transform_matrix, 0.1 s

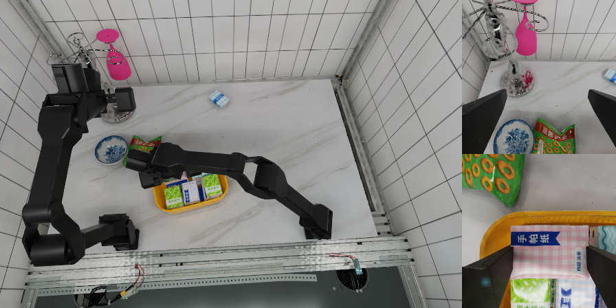R 194 152 84, 34 8 -94, 22 -97 0, 65. L 351 306 306, 79 1 -62, 1 -100 -1, 86. Camera -169 -16 893, 47 -3 -88, -6 -100 0
right matrix: 0.915 0.222 0.338 0.194 0.208 -0.975 0.080 0.152 0.347 -0.003 -0.938 0.084; gripper: 0.065
left matrix: 0.616 0.012 0.788 0.351 0.000 -1.000 0.015 0.306 0.788 -0.009 -0.616 0.306; gripper: 0.086

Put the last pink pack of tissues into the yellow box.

right matrix: 0.916 0.219 0.336 0.194 0.205 -0.976 0.077 0.152 0.345 -0.002 -0.939 0.071; gripper: 0.061
left matrix: 0.615 0.011 0.788 0.350 -0.001 -1.000 0.014 0.306 0.788 -0.009 -0.615 0.306
